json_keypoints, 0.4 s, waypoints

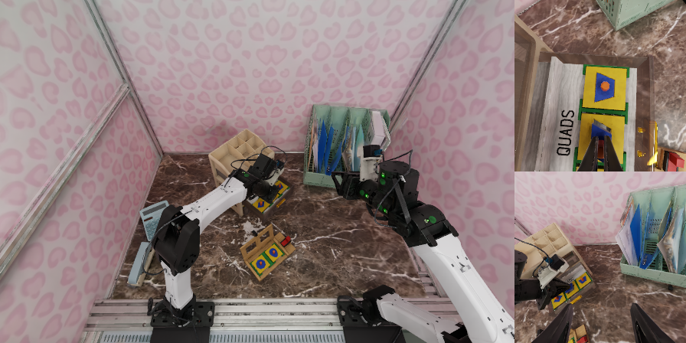R 302 -197 362, 85 31 -43, 21 -94 -26, 61. L 383 10 164, 43 -35 -83, -64 -77 0, 8. Camera -117 55 887, 64 1 -77, 0 -100 -1
{"right": {"points": [199.3, -234.0, 413.3, 293.1, -159.1, 372.8, 310.0, -235.5, 351.8]}, "left": {"points": [332.2, 52.0, 263.9, 374.4, -0.8, 163.9, 392.2, 20.8, 163.9]}}

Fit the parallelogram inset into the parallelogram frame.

{"right": {"points": [198.9, -233.5, 412.8, 293.0, -158.4, 373.2, 310.1, -235.3, 352.1]}, "left": {"points": [330.5, 49.9, 256.2, 375.7, 0.8, 156.0, 388.3, 16.4, 156.0]}}
